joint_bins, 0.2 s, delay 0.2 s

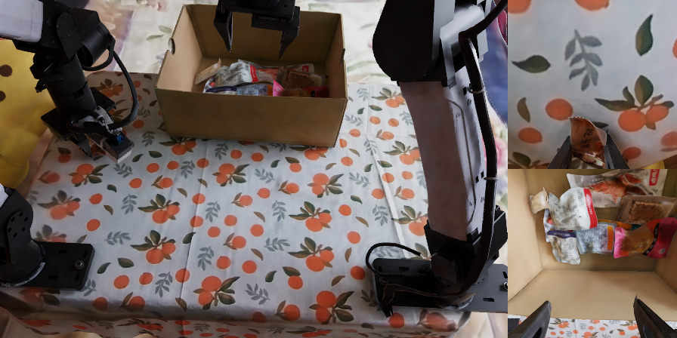R joints 42 125 129 -90 1 46, 320 -21 169, 6 5 -100, -5 -100 -6, 77. L joints -13 90 46 -50 -1 114, 223 264 17, -4 3 -100, -81 59 5, 28. Camera -198 -43 557, 58 3 -81, 5 -100 0

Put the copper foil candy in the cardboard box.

119 114 111 129 128 118 216 125 124 142 110 128 121 69
